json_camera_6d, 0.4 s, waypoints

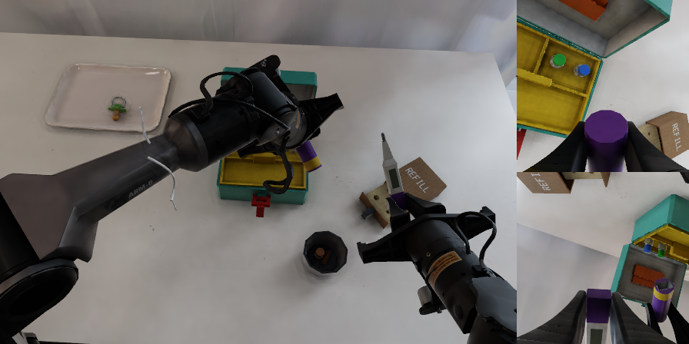R 200 48 527, -8 -45 89, -96 29 6, 17. L 62 -62 609, 29 5 96, 87 -42 -24, 26. Camera 693, 1 -50 -87
{"right": {"position": [0.200, 0.048, 0.527], "rotation": [0.280, 0.849, 0.449, -0.957, 0.285, 0.057], "gripper": 0.017}, "left": {"position": [0.062, -0.062, 0.609], "rotation": [-0.394, -0.904, 0.167, 0.873, -0.425, -0.240], "gripper": 0.026}}

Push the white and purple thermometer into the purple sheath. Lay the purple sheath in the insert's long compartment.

{"right": {"position": [0.200, 0.048, 0.527], "rotation": [0.280, 0.849, 0.448, -0.957, 0.285, 0.058], "gripper": 0.000}, "left": {"position": [0.075, -0.075, 0.611], "rotation": [-0.378, -0.910, 0.171, 0.877, -0.411, -0.248], "gripper": 0.000}}
